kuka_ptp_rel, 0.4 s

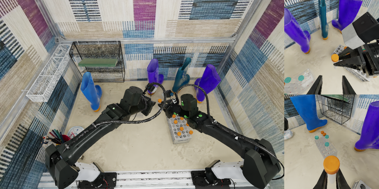R joints 30 76 51 3 -17 -6, 341 -49 227, 61 70 -38, 75 -66 -2, 14. L joints -44 79 76 -27 2 1, 310 9 300, 60 -62 -51, -72 -70 1, 31. Camera -114 60 889, 62 0 -78, -2 -100 -1

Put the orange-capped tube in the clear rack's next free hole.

R: PTP_REL {A1 -0.76, A2 0.89, A3 0.77, A4 -0.12, A5 -2.27, A6 -0.88}
R: GRIP(7.9)
L: PTP_REL {A1 -0.12, A2 4.25, A3 0.76, A4 3.40, A5 -0.20, A6 -0.08}
L: GRIP(31.1)
